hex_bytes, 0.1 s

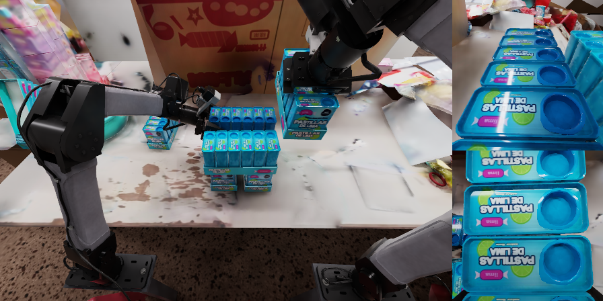R 174 227 394, 3 78 62, 100 1 -6, 81. L -17 407 487, 95 32 -3, -3 -1 -100, 81. Camera 564, -2 74 67, 100 3 0

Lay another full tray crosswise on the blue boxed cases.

83575083081D80E7F05467C07FF80B8097D47D7541
